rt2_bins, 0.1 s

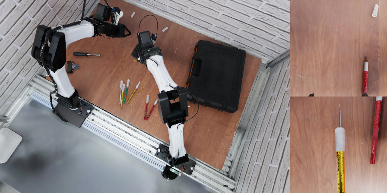R 395 117 96, 28 48 -83, 5 -87 -49, 6. L 479 246 98, 57 -39 -72, 8 -85 52, 46. Camera 11 -130 908, 23 12 -97, 47 -88 0

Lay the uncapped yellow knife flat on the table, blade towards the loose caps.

0 128 128 128 128 128 128 255 115 119 130 115 132 127 131
